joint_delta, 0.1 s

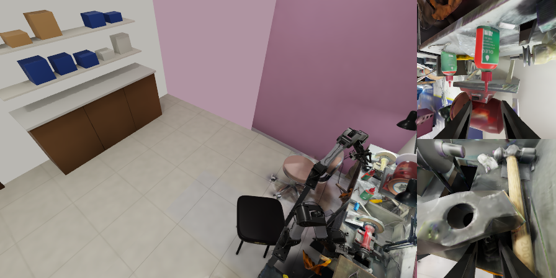R joints 30 84 20 15 14 14, 281 -187 14, 65 11 -75, 18 -98 1, 34. L joints 66 121 96 -76 61 -73, 284 594 148, 76 -45 -48, 53 84 5, 46. Camera -104 -964 1348, -44 58 -68, 80 60 0

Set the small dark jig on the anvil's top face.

R500516487514498496498 L500500500500500500501
